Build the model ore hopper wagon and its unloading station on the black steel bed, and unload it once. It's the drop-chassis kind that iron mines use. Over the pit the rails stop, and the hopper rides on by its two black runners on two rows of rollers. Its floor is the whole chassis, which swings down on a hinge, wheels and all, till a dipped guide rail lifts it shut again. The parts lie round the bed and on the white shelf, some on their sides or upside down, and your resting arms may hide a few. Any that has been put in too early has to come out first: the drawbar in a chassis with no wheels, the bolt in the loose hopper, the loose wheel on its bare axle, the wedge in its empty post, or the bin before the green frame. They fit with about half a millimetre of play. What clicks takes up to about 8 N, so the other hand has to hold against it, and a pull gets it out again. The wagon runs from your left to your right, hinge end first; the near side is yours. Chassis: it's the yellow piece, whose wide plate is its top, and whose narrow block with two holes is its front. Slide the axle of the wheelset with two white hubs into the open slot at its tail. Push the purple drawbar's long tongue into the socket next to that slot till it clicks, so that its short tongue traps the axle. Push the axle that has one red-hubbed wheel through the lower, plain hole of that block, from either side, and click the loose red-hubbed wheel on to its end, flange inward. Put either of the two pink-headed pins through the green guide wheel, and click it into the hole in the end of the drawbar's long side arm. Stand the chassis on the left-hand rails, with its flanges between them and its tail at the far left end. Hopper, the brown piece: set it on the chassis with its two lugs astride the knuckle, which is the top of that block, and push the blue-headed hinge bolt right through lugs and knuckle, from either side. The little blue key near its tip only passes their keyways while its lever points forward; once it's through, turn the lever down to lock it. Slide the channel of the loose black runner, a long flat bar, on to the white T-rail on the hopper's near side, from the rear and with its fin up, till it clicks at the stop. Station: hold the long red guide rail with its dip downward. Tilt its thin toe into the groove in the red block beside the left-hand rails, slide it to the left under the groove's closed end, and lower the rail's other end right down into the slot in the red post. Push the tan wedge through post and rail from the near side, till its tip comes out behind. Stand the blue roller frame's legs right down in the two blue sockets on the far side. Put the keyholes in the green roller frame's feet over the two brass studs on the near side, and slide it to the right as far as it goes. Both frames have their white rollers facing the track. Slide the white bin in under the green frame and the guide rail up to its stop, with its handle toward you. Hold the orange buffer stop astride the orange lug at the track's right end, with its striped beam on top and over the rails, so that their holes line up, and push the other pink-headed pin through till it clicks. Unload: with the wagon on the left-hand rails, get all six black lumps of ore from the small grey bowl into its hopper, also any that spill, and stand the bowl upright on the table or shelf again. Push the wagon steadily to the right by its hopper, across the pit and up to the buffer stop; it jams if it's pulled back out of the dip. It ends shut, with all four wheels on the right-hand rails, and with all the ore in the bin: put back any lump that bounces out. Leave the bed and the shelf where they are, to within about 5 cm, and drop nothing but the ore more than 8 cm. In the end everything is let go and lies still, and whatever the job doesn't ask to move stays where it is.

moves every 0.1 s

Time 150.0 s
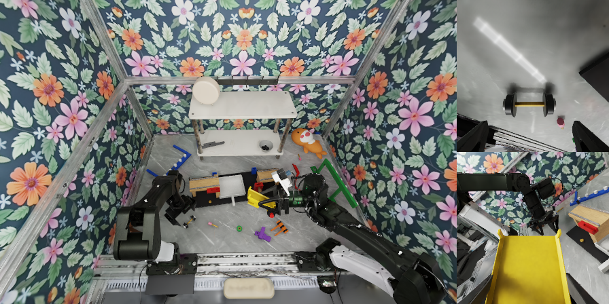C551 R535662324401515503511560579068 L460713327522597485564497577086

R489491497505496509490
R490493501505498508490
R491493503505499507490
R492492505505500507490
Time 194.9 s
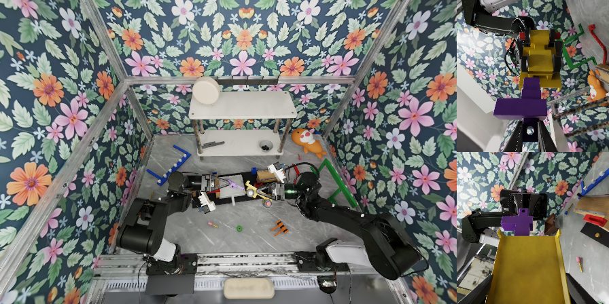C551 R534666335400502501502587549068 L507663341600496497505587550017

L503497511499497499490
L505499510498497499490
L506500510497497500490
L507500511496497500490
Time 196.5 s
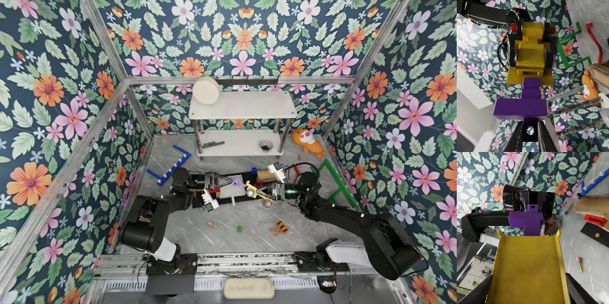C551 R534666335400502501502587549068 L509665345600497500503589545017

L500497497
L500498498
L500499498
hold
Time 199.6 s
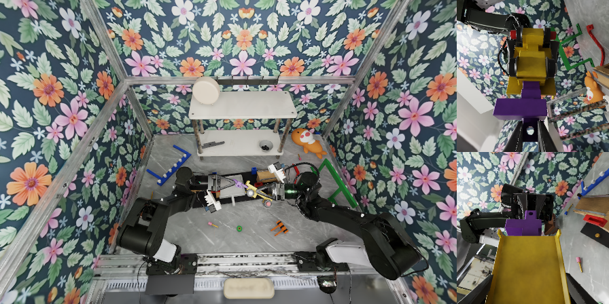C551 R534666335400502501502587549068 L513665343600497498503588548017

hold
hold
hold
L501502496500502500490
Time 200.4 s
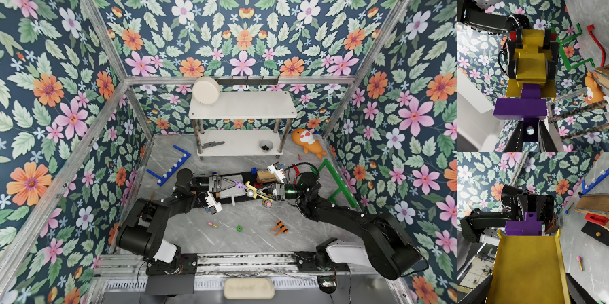C551 R534667335400502499501587549068 L513666342600497499503588548017

L502509486497504501490
R499499502 L503509485497505501490
R499498503 L503509483496506502490
R500497503 L506509484496506502490
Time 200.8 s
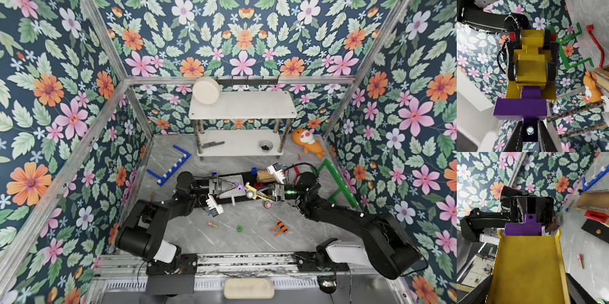C551 R534667334400503498501588548068 L514667341600496501503588547017

R500497503 L509509485496506502490
R500497504 L511509484497506502490
R500497504 L513510483497506502490
R500496504 L515510482497507502490
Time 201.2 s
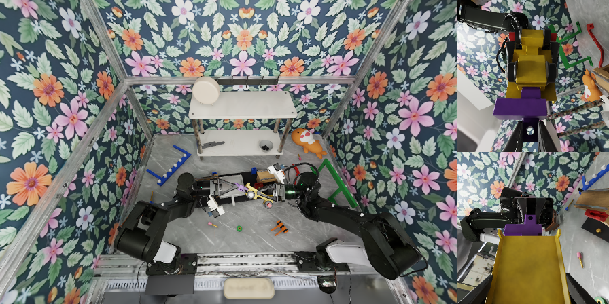C551 R534668334400503498501588547068 L515667340600496504502588547017

R499496505501503501490 L517511481497508503490
R498495505502503501490 L519511479497509503490
R496494505502503501490 L520511475497511503490
R495494504502503501490 L519510475497511502490
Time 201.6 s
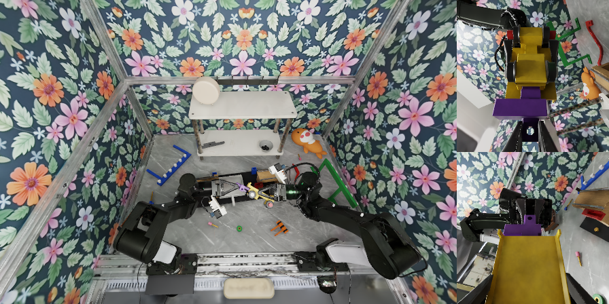C551 R536668335400503498502588547068 L516668341600496507500588547018

R494493504502503501490 L517510474497512503490
R494493504502503501490 L513508479498513503490
R494493504502503501490 L510506484498513503490
R494493504503503501490 L508504488499512503490
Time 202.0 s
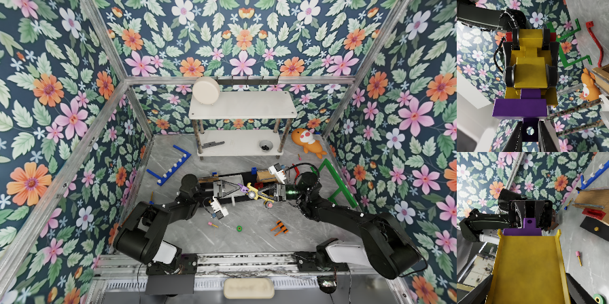C551 R535668334400503498502589546068 L518668339600496506501589546018

R495493504503503501490 L506499495501511503490
R499493506502503501490 L502493506503507502490
R500493504 L501493505503507501490
R501496502 L502496502503506501490
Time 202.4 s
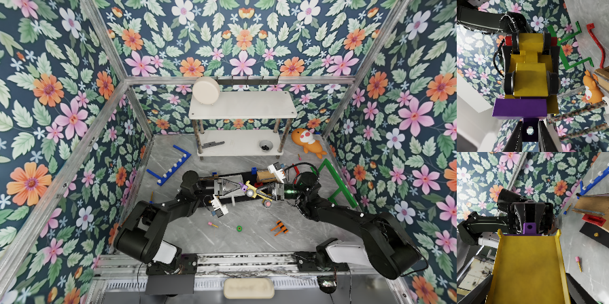C551 R534667336400502501503587548068 L518667341600497503501588548018

L502499499501506501490
L502500498501505501490
L502500498500505501490
R500500498 L502500498500505501490
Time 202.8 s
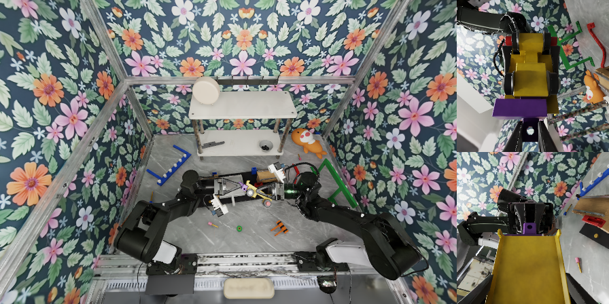C551 R534666336400502502503587549068 L518666341600497502501587549018

R500500498 L502501498500505501490
R500501498 L501502498500504501490
R500501498 L500502498
R500501498 L500502498
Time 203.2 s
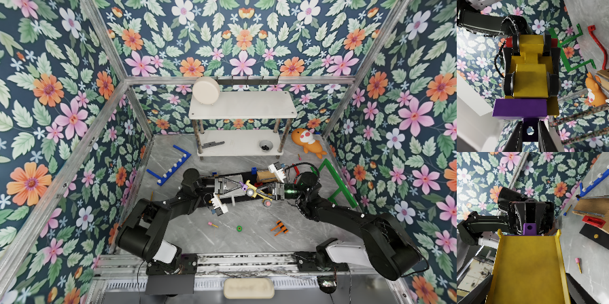C551 R534666336400502502503587549068 L519666341600498499502587549018

R500501498 L500502498
R500501498 L500501498
R500501498 L500501498
R500501498 L497500495500501499490
R499501498 L495498492501500497490
R499501498 L495503488499500498490
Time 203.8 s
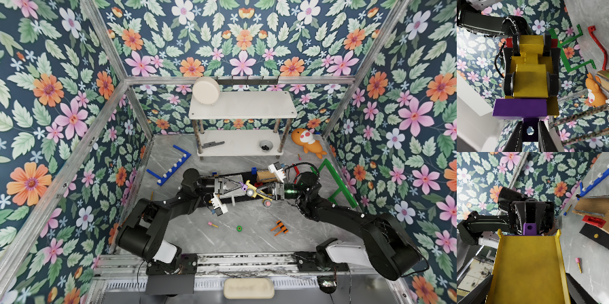C551 R534666336400502501503587549068 L519666341600497499503587549018

L496508484497501499490
L496509483496502500490
L497509482496502500490
R501498503 L498509481496502500490
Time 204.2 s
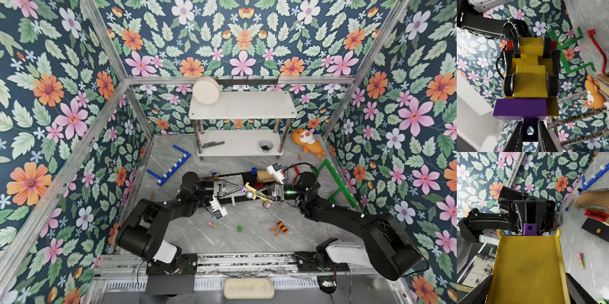C551 R533667334400503498502588547068 L518668339600497499503588547017

R501497504502502501490 L499509480495503501490
R501497505503502501490 L500511478494503501490
R501496506503503501490 L500512476494504501490
R501496506503503501490 L503513477494504502490
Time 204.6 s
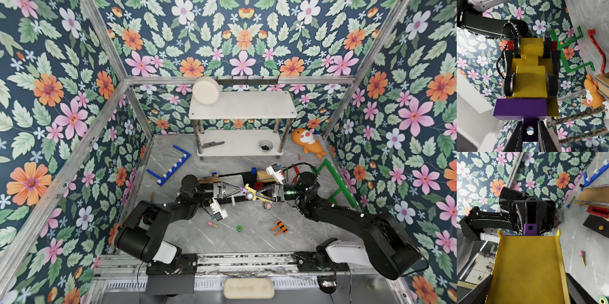C551 R533668333400503496501589546068 L518668337600496501503588547017

R502495507503504501490 L507513479494503502490
R502495508503505502490 L510513476494505502490
R501495508503505501490 L512514473495507502490
R500495507503504501490 L510513473495508502490
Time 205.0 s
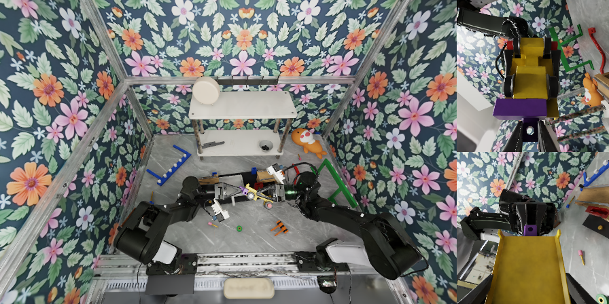C551 R534668333400503496501589546068 L519669337600495504502589546017

R499495506503504501490 L509513473495508503490
R498495506503504501490 L506510480497508503490
R497495506503504501490 L503507487498507502490
R497495506503505501490 L503507487498507502490
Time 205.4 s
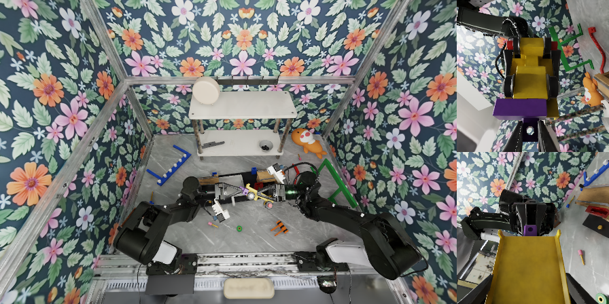C551 R534668334400503496501589546068 L519669337600495504502589546017

R497495506503505501490 L502504492499507502490
R497495506503504501490 L502502495500506502490
R498496505502504501490 L501501497500506502490
R498497504501503501490 L501501498500504502490
